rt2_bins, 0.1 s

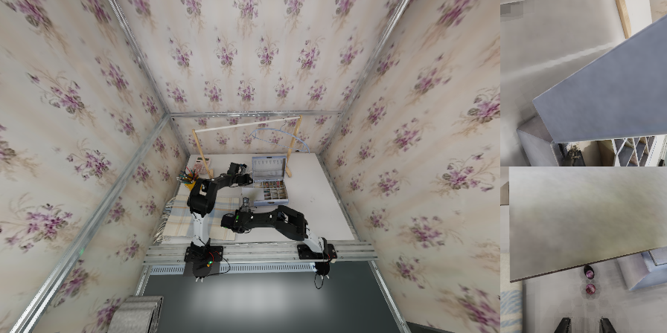R 237 76 38, 80 -16 -58, -19 -98 1, 20. L 420 32 66, 22 -78 -58, -25 -62 74, 0. Camera -124 59 886, 64 -1 -77, -2 -100 0

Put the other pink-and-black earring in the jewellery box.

0 128 128 128 127 127 128 195 128 128 128 128 128 128 255
